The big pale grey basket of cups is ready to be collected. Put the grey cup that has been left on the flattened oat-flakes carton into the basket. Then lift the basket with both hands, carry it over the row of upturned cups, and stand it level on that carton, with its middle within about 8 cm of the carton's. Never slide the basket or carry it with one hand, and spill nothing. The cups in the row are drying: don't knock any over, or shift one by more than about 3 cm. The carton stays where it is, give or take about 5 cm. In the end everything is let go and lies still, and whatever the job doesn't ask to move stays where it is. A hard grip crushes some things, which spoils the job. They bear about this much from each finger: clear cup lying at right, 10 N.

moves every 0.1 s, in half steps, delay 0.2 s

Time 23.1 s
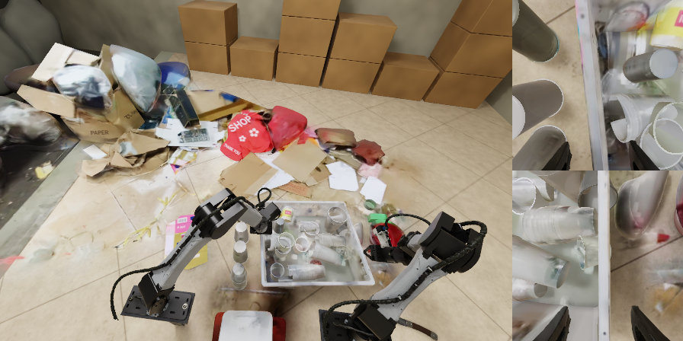C547 R636733345480589540598521503056 L515739374510593536599491495053

L498442506501494484500
L499444508501494486500
L496446506501494486500
L499444508501494486500
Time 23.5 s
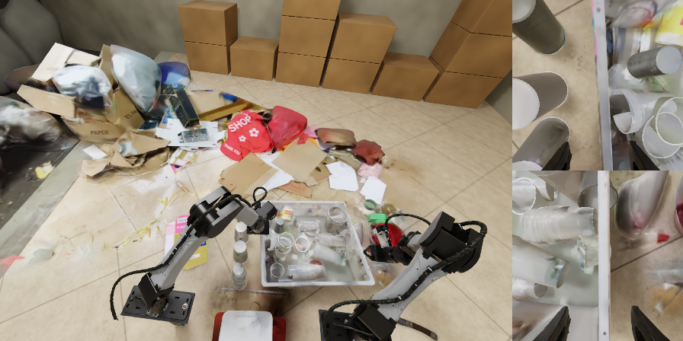C547 R636733345480589540598521503056 L512737372512594533599488498053

L499446508501494486500
L503448512503494488500
L507448515503496488500
L509450515505496490500
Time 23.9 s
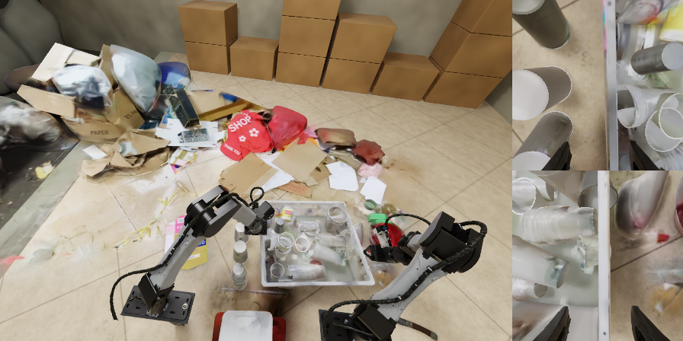C547 R636733345480589540598521503056 L510736371512594531599487500053

L511450515505496490500
L509450515505496490500
L509450515505498490500
L509452515505498490500
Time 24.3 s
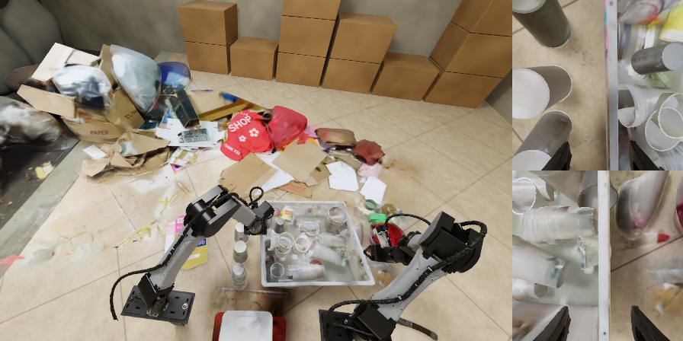C547 R636733345480589540598521503056 L510736371512594531599487501053

L509452515505498490500
L509452515505498490500
L509450515505498490500
L509452515505498490500
L511454517505498490500
L509464513503498492500
L507468510504498494500
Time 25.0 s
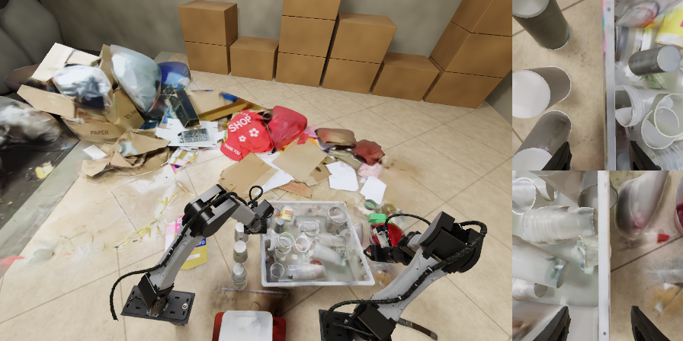C547 R636733345480589540598521503056 L510734371514594531599485501053

L507468510504498494500
L507468510504498494500
L507468510504498494500
L507468510504498494500
L507468510504498494500
L507472510504498494500
L502482506
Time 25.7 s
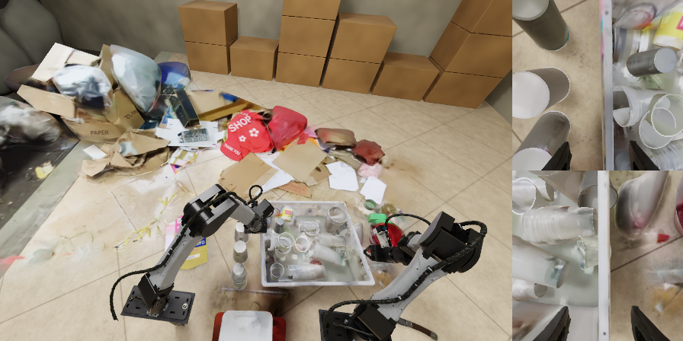C547 R636733345480589540598521503056 L511733372515594532599484501053

L498496502
L496504498
hold
hold
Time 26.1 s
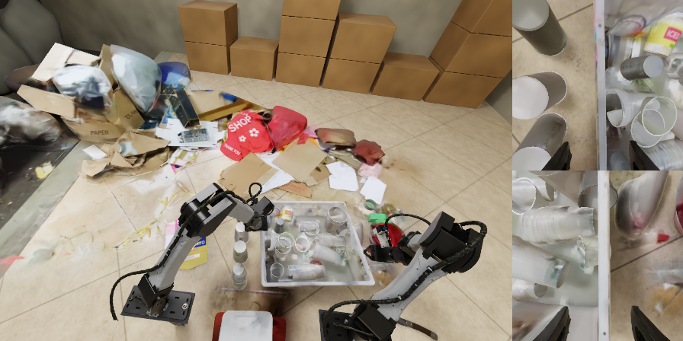C547 R636733345480589540598521503056 L511730373517593533598482502053

hold
R500508504 L502512504
R499516508 L505524508
R495536518 L511546517
R494550525 L516570525
R492560533 L518590527
R493556535 L514594521
R500540528 L509574515
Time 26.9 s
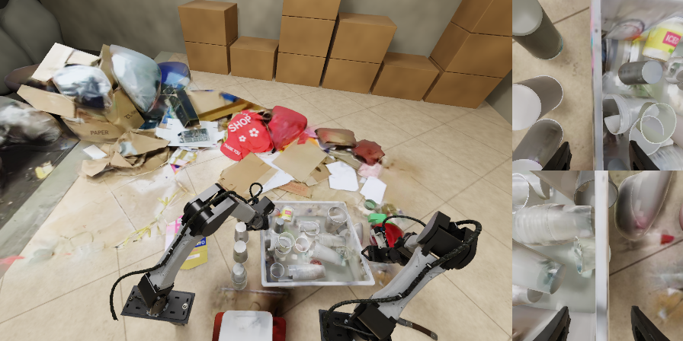C547 R636739346479589540598521503056 L513734376518592534598480502053

R504530524 L511560515
R504526522 L511552515
R501526518 L511554515
R497526514 L505554508
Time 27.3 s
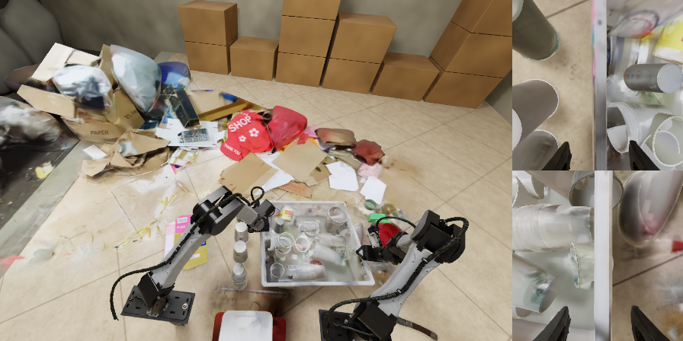C547 R635746350479589540598521504056 L515742378517593534598481503053

R497522510 L500552504
R501514508 L498544500
R501512508 L500542502
R500512506 L500542502
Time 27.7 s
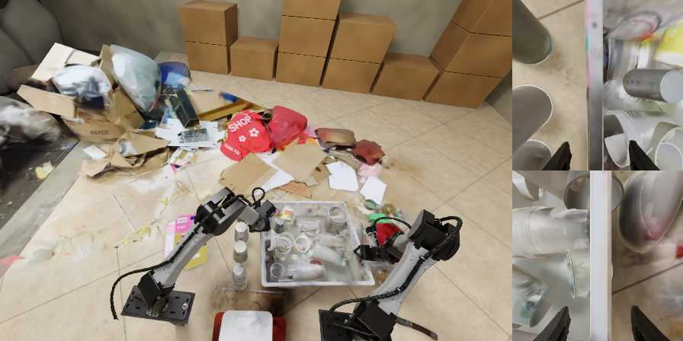C547 R634750352479589541598521504056 L516746380518592534598480503053

R498516506 L500546502
R496518504 L498548502498504504500
R498514504498502498485 L498544498496504504486
R498510502498502498485 L496538496496504504486
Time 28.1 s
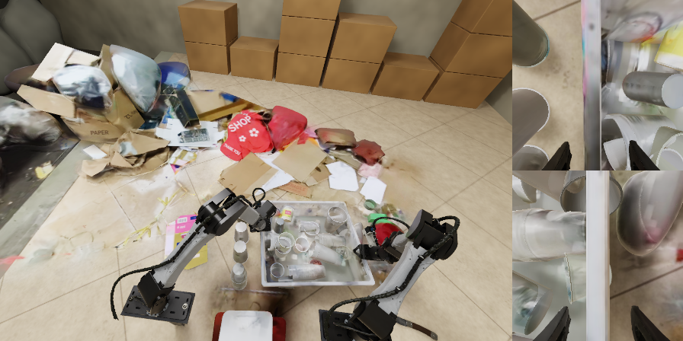C547 R634751353480589541598521503056 L517748381518592535598480503053

R500506500498504498492 L496532496498504504493
R500504500 L494532494498504506500
R500504498 L494532494498504506500
R498504498 L494532494498502506500
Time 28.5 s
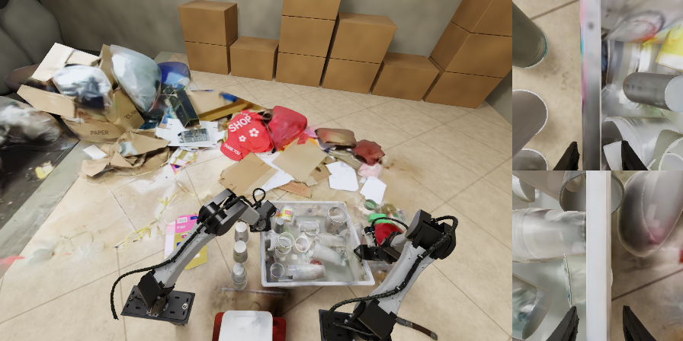C547 R634752354480589541598521503041 L518749382518592534598480503040

R498504496496502500487 L494532494498502506488
R498504496496502500487 L494532494498502506488
R498504496496502500493 L493532492496502506493
R498504498 L493532492496502506500
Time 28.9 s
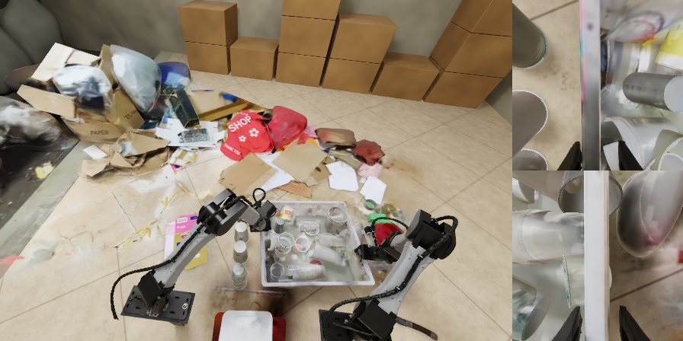C547 R634752354480589542598521503032 L518749382518592534598480503031

R498504498 L491530493496502506500
R500504498 L491524493498502504500
R500504498496502498472 L493522492498502504472
R498504498496502498472 L491522493498502504472
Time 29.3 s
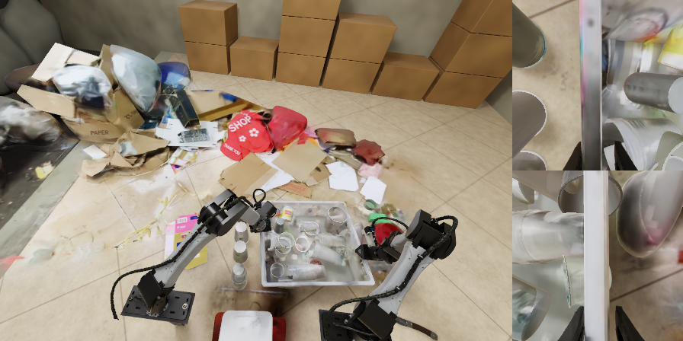C547 R634752354480589542598521503029 L518751382518592534598480503028

R500506496496502498490 L498518494498504502488
R500506496496502498490 L497520492498504502488
R500506496496502498490 L497520492498502502488
R502506496 L497520492
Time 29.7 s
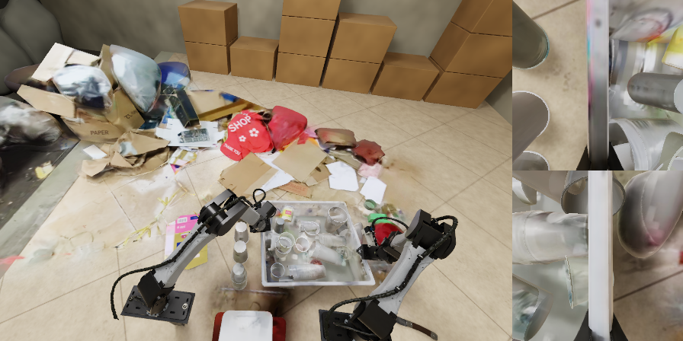C547 R634752354479588542598521503011 L517751382517592534598481503012

R500506496 L497520492
R502506496 L499520492
R502506496 L497520492
R502506496 L499518492
R502506496 L499518492
R502506496 L499518492
R502506496 L497520492
R502492500498500498490 L500498498500502500490
R500478504502500500490 L502476504502500500490
R503444510504500500490 L503442510504500500490
R503410514508500499490 L503410516508500497490
R503364514508500499490 L503364514508500497490
R506322522510500499490 L508320521510500497490
R513342535516500499490 L515336535516500497490
R513332543520500498490 L515324543520498496490
R509330537520500498490 L511322537518498497490
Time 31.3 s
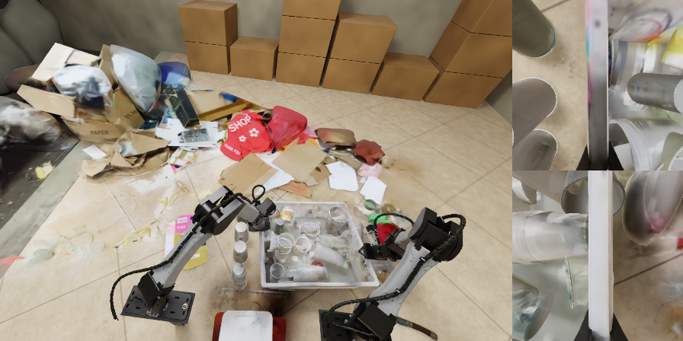C547 R633741351479591536598522502011 L516741379516594529598482504012

R504362530516500499490 L506352530514500499490
R492344533516500499490 L494334533516500499490
R481330536518500499490 L485320535518498497490
R483354537518500499490 L484344533516498497490
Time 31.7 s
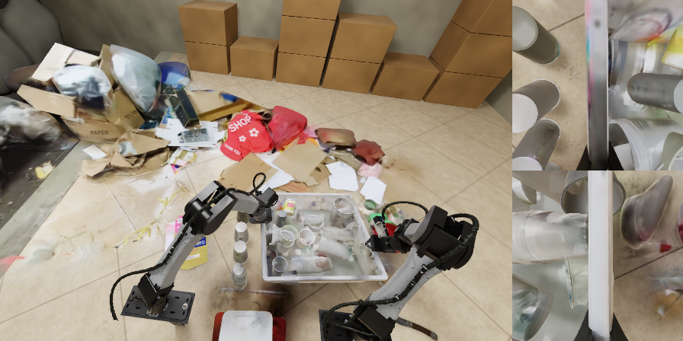C547 R633725352479590537598522502011 L516725380517594530598482503012

R459348539520500498490 L461338535518498497490
R437350539520500498490 L438340535520498496490
R446374534518500499490 L448366532518498497490
R436392529518500499490 L440382529518500497490
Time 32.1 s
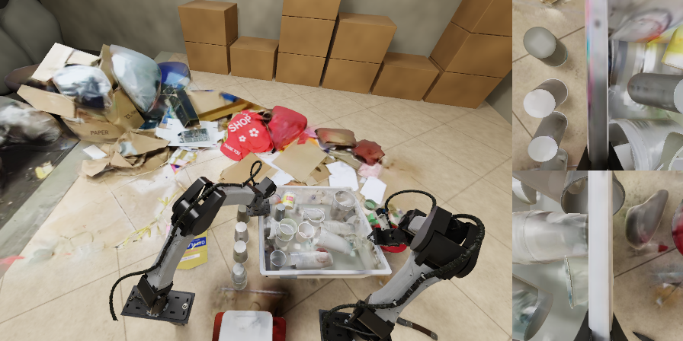C547 R629711353479591537598522502011 L512711381516594530598482503012

R434416523518502499490 L438404525518500497490
R421424518516502499490 L425416520516500497490
R437428521518502499490 L440420523516500497490
R438428531522502498490 L442420530520500496490
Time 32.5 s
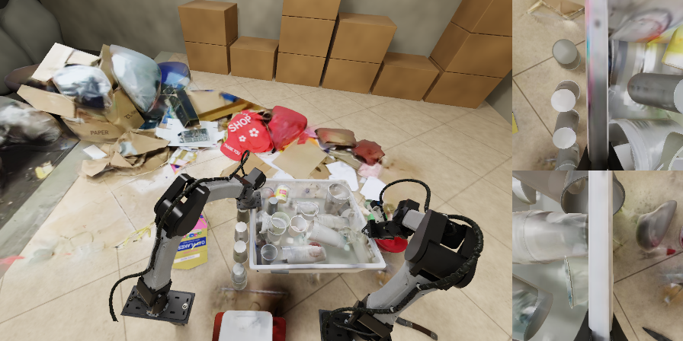C547 R618702354479591536598522502011 L501702382516594530598482504012

R434432535524502496490 L438424535524500494490
R420436534524500496490 L424432534524500494490
R436440535524502496490 L438432535524500494490
R439442539526502496490 L443432538526500494490
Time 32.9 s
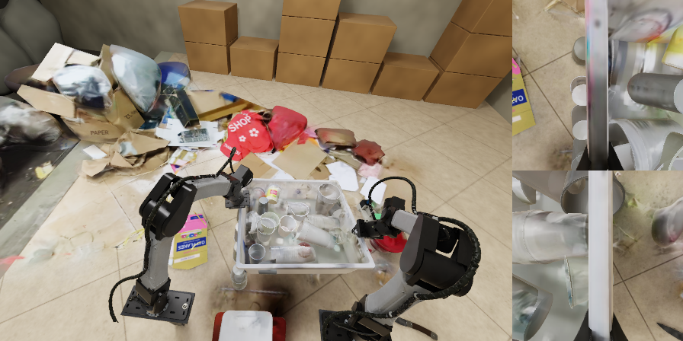C547 R606700352479592534597522501011 L489700381515595527598483504012

R437440543528502496490 L441432543527500492490
R425440544528502496490 L427434544527500492490
R441442543528504496490 L443432544528500494490
R441442545530504496490 L445432546528502494490
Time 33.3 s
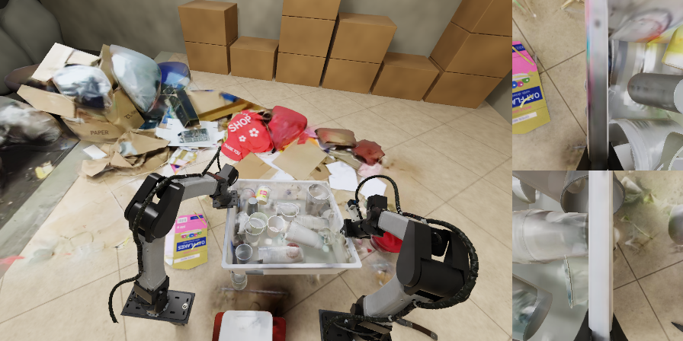C547 R594700352479592532598522502011 L477699380515595526598483505012

R439442545530504496490 L443432546527502492490
R425442546530504496490 L427434544527500492490
R441444547530504498490 L443432542527500492490
R441444547530504498490 L445432544529500492490
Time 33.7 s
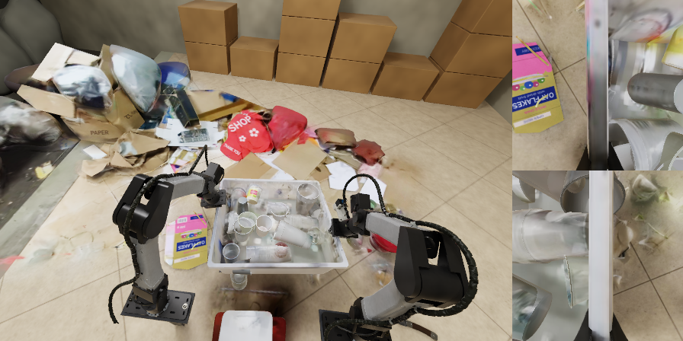C547 R582699352479592532598522502011 L465699380515596525598483505012

R437444547532504496490 L443434546529502492490
R425444546530504496490 L427434546527502492490
R441446545530504496490 L443432546527502492490
R441446547530504496490 L443432544528502494490
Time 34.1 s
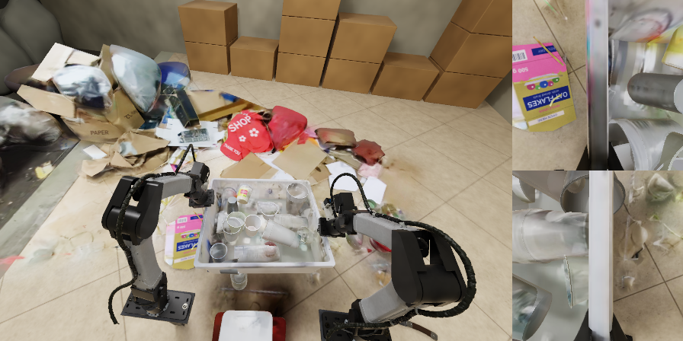C547 R570699353479592532598522502011 L453699380515596525598483505012

R438446549530504496490 L439434543528500494490
R422448550530502498490 L423434542528500494490
R438448553530502498490 L437434541528498494490
R436448555528502498490 L435434541528498494490
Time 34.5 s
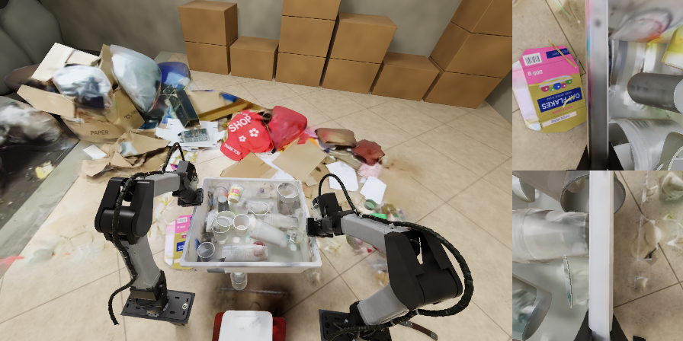C547 R559699352480592533598521501011 L442699381516595526598483504012

R430448555528502498490 L431434543528498494490
R416448555528504498490 L417434544528500494490
R434450551528504498490 L435436545526500494490
R436452549526506498490 L437436547526502494490
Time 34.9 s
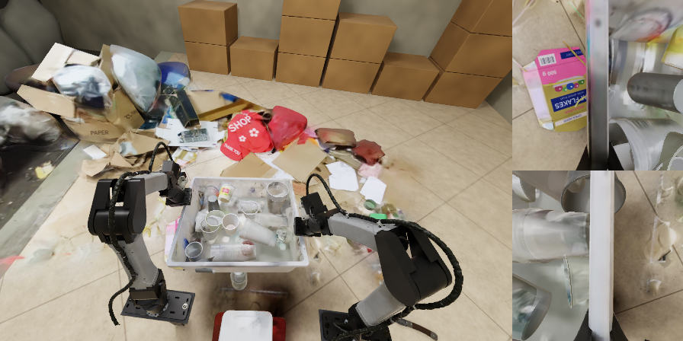C547 R547698353479592533598521503011 L430699381516595526598482505012

R432450551526506498490 L436436553526502494490
R418450554528506496490 L424438554525502492490
R438452549526508496490 L442444553525502492490
R439454543524508496490 L443448546523504492490
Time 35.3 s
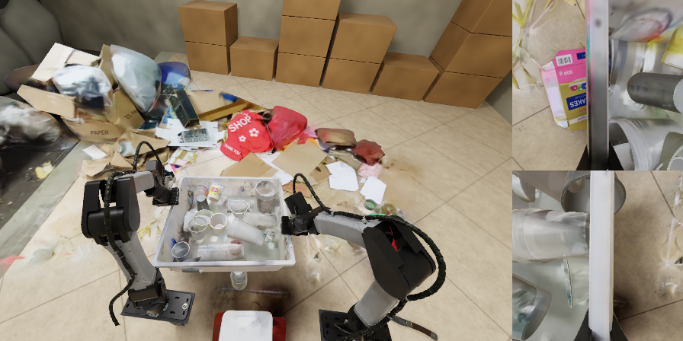C547 R535698354478592534598521504011 L417697381515595528598483506012

R437456539522508496490 L441450545521504492490
R421456542524508496490 L427450548521504492490
R437456541524508496490 L441446547521504492490
R437454539524508496490 L443446542521504492490
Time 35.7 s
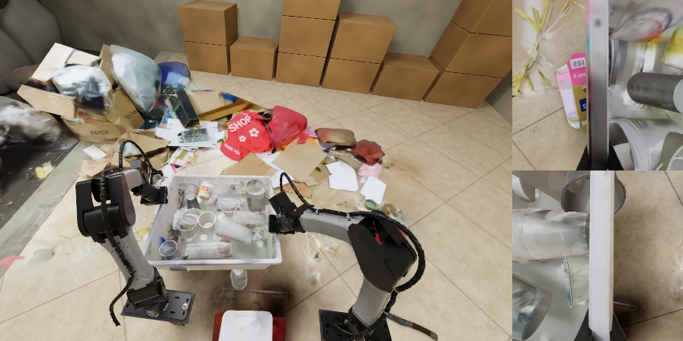C547 R523698355479591535598521504011 L406697382515595528598483506012

R435452537522508494490 L441448541521502490490
R423452540524506494490 L427450540521502490490
R439454537524506496490 L443450538521504490490
R438456533522508496490 L445448538521504492490
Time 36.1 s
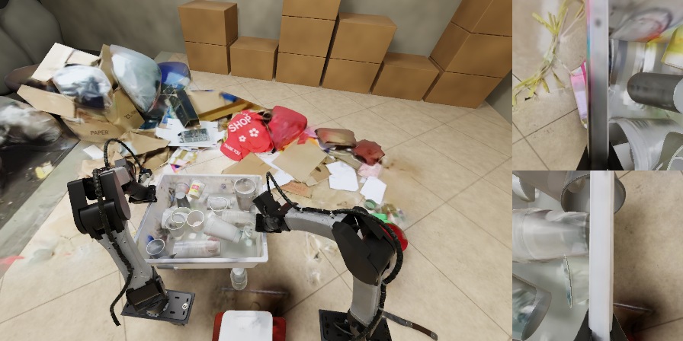C547 R511698356479591535598521504011 L394697383515595529598483505012

R436454533522508494490 L443448536519504491490
R423452536522506494490 L427448538519502491490
R438454533522506496490 L445446536521504492490
R440458529522506496490 L448452532519504491490
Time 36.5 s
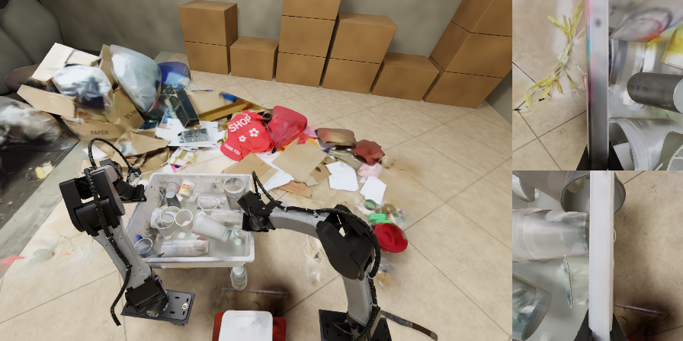C547 R499699357479591535598521504011 L382698384515594529598483505012

R440462529520506494490 L446458530519502491490
R426466532522506494490 L430464533519502491490
R440464531522506494490 L446458530519502491490
R446474524522508496490 L452466528519504491490
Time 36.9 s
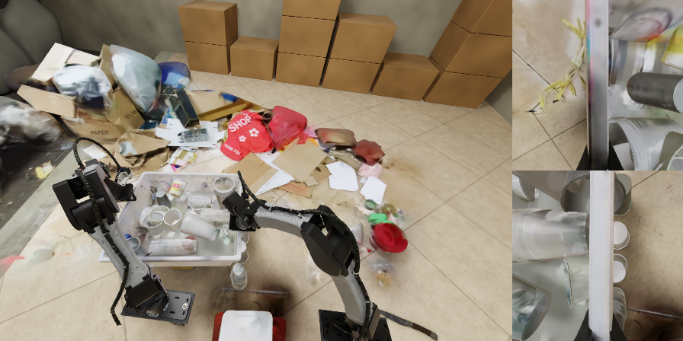C547 R487700358479591536598521504011 L370699385515594529598482505012

R448482526520508494490 L454478530519504491490
R440494531522506494490 L446490530519502491490
R454488530522506494490 L458482529519502491490
R466500527522506496490 L472490528519502491490
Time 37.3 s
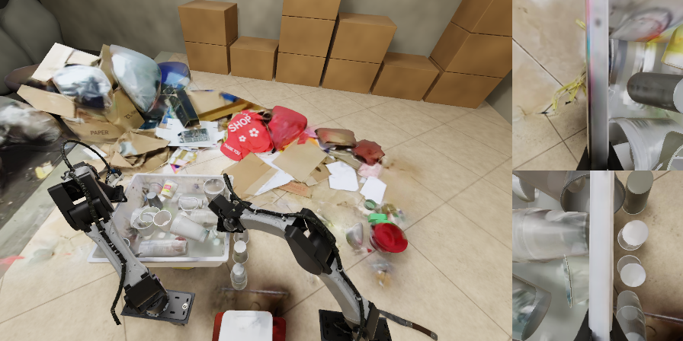C547 R476704358479591536598521504011 L359703385515594530598482505012

R474506528522506496490 L480498532519502492490
R470520532522506496490 L477512534521502492490
R477512534522506496490 L480500534521502492490
R484518531522506496490 L488506533521502492490
